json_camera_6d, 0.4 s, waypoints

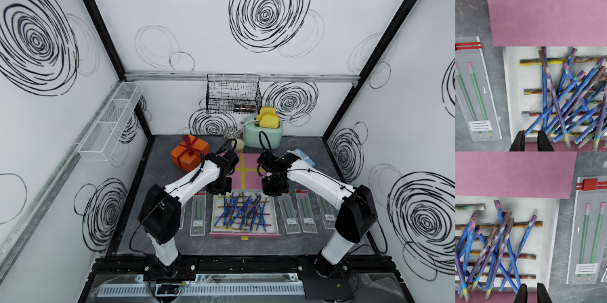R 193 193 830, -3 61 79, 100 0 3, 11. L -35 186 830, 0 59 81, 100 2 -1, 10. Camera 884, 2 -64 -77
{"right": {"position": [0.193, 0.193, 0.830], "rotation": [-0.014, -0.790, 0.614, 1.000, 0.005, 0.029], "gripper": 0.011}, "left": {"position": [-0.035, 0.186, 0.830], "rotation": [0.026, -0.807, 0.590, 1.000, 0.024, -0.012], "gripper": 0.010}}

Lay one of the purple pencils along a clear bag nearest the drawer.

{"right": {"position": [0.193, 0.199, 0.823], "rotation": [0.004, -0.754, 0.657, 1.000, 0.012, 0.008], "gripper": 0.010}, "left": {"position": [-0.038, 0.195, 0.819], "rotation": [-0.003, -0.758, 0.652, 1.000, 0.015, 0.022], "gripper": 0.010}}
